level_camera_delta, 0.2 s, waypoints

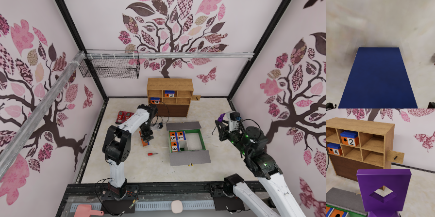R 288 554 373, -34 23 91, 94 -1 35, 20. L -113 793 422, -14 99 -7, 36 -1 -93, 93. Camera 890, 1 77 64, 100 -1 0

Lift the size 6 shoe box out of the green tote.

R500500500500500500496 L493495499500500506501
